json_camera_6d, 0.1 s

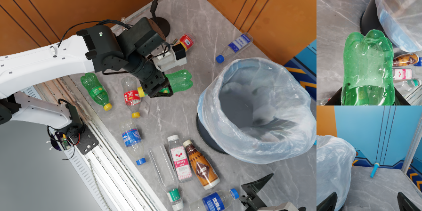R 302 211 487, 79 -58 17, 60 72 -33, 89. L 24 -57 606, 59 35 73, 30 74 -60, 58. Camera 747, 0 -30 -96
{"right": {"position": [0.302, 0.211, 0.487], "rotation": [-0.069, -0.371, -0.926, 0.603, 0.724, -0.335], "gripper": 0.089}, "left": {"position": [0.024, -0.057, 0.606], "rotation": [0.747, -0.576, -0.332, 0.303, 0.739, -0.601], "gripper": 0.058}}

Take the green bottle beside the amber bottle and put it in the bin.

{"right": {"position": [0.283, 0.199, 0.453], "rotation": [-0.140, -0.311, -0.940, 0.594, 0.733, -0.331], "gripper": 0.088}, "left": {"position": [0.018, -0.064, 0.593], "rotation": [0.706, -0.641, -0.300, 0.370, 0.695, -0.616], "gripper": 0.052}}
